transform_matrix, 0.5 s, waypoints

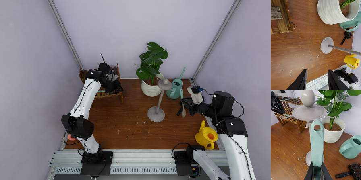R 234 -212 359, 72 57 -41, 62 -79 -1, 12. L 358 160 286, 25 -51 -82, -2 -86 52, 38. Camera -116 52 883, 63 0 -78, 0 -100 0
right matrix: 0.331 0.616 0.715 0.234 0.244 -0.788 0.566 -0.212 0.912 -0.013 -0.410 0.359; gripper: 0.012
left matrix: 0.967 -0.025 0.254 0.358 0.111 -0.856 -0.506 0.160 0.230 0.517 -0.824 0.286; gripper: 0.038

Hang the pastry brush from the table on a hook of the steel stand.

right matrix: 0.321 0.618 0.718 0.233 0.243 -0.787 0.568 -0.212 0.915 -0.008 -0.403 0.363; gripper: 0.000
left matrix: 0.711 -0.387 0.588 0.480 -0.199 -0.912 -0.359 0.317 0.675 0.139 -0.725 0.306
